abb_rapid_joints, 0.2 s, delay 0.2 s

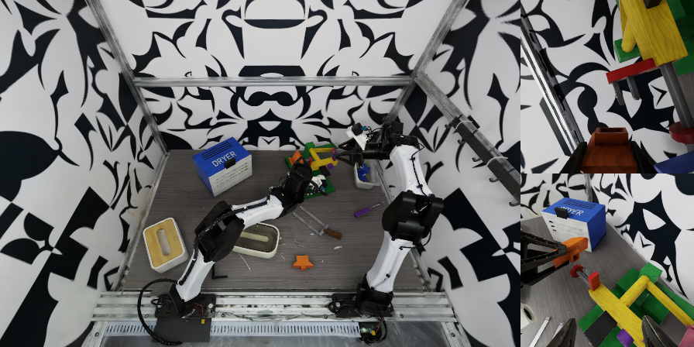R joints -13 119 119 -65 -62 -60, 485 -263 275, 40 81 -42, 90 -45 -1, 60. L joints -52 125 95 20 -38 100, 468 -112 230, 97 -21 -14, -7 31 -95, 37. Camera -115 53 894, 62 -1 -78, 0 -100 0
T_ROB_R: MoveAbsJ [-12.8,118.7,119.0,-64.7,-62.3,-60.1], vmax, fine, tool0;
T_ROB_R: g_MoveTo 59.6;
T_ROB_L: MoveAbsJ [-51.9,124.7,95.1,19.5,-38.2,99.9], vmax, fine, tool0;
T_ROB_L: g_MoveTo 36.7;

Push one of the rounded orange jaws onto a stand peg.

T_ROB_R: MoveAbsJ [-12.9,118.4,120.1,-64.6,-64.1,-59.9], vmax, fine, tool0;
T_ROB_R: g_MoveTo 60.4;
T_ROB_L: MoveAbsJ [-51.9,126.7,95.1,19.9,-38.2,99.7], vmax, fine, tool0;
T_ROB_L: g_MoveTo 0.0;
